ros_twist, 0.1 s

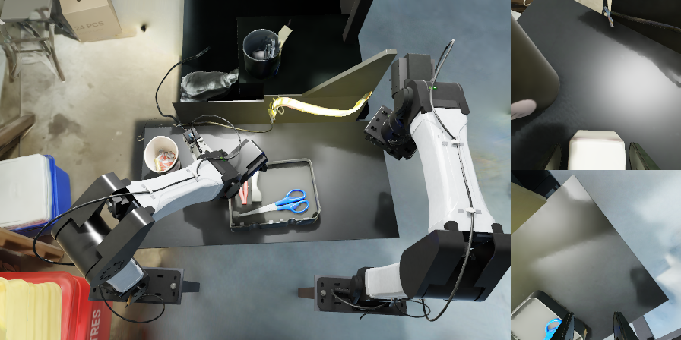R 313 -279 165, 13 -9 -99, -56 -83 0, 33. L 283 123 37, 46 38 -80, 60 -80 -3, 55. Camera 0 -5 876, 32 0 -95, 5 -100 1

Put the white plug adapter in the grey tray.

right_twist: {linear: {x: 0.000, y: 0.000, z: 0.000}, angular: {x: 0.00, y: 0.00, z: 0.00}}
right_gripper: {position: 0.034}
left_twist: {linear: {x: -0.004, y: 0.003, z: -0.003}, angular: {x: 0.08, y: 0.06, z: -0.15}}
left_gripper: {position: 0.051}
